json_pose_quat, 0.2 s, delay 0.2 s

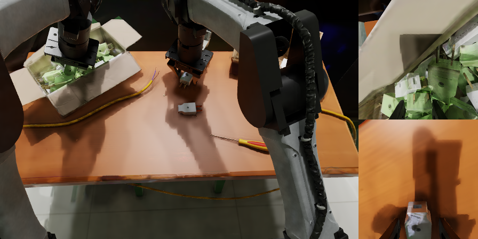R 443 -43 16, 0 2 -100, -49 -87 -2, 48. L 441 242 77, 19 39 -90, -3 -91 -40, 34. Camera 28 3 564, 46 -3 -89, -4 -100 1
{"right": {"position": [0.443, -0.043, 0.016], "rotation": [0.009, -0.967, 0.255, 0.000], "gripper": 0.048}, "left": {"position": [0.441, 0.242, 0.077], "rotation": [0.204, -0.974, 0.034, -0.088], "gripper": 0.034}}

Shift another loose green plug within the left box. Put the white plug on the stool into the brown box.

{"right": {"position": [0.444, -0.043, 0.017], "rotation": [0.010, -0.967, 0.255, -0.001], "gripper": 0.005}, "left": {"position": [0.442, 0.242, 0.075], "rotation": [0.205, -0.974, 0.034, -0.088], "gripper": 0.000}}
